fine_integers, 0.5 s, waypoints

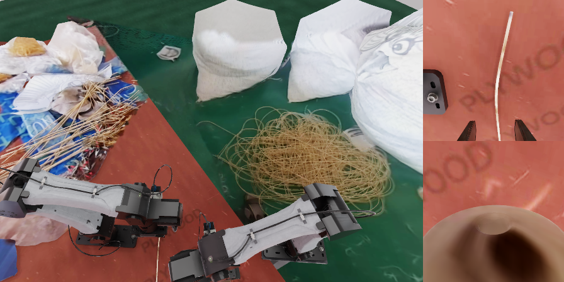R -95 -51 93, -1 -1 -100, 21 -98 0, 81. L 10 139 77, 2 0 -100, 6 -100 0, 38. Camera -185 -45 869, 57 3 -82, 6 -100 1
-9476,-5077,9259,31206,3235,-137,8057,1019,13904,7685,-31378,-864,-272,3757

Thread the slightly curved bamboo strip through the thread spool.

-9473,-5049,9275,31222,3229,-144,7510,221,14084,7110,-31346,-922,28,3762
